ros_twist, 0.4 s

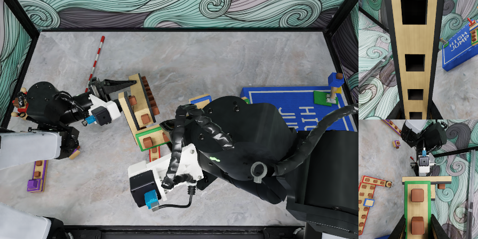R 158 23 350, 51 63 -59, 59 25 77, 31. L 329 117 219, 33 -94 7, -56 -25 -79, 31. Camera -3 7 717, 45 0 -89, 0 -100 0

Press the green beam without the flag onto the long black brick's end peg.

right_twist: {linear: {x: 0.002, y: -0.001, z: 0.000}, angular: {x: 0.01, y: 0.00, z: 0.00}}
right_gripper: {position: 0.018}
left_twist: {linear: {x: -0.002, y: -0.001, z: 0.000}, angular: {x: -0.01, y: -0.01, z: -0.01}}
left_gripper: {position: 0.018}
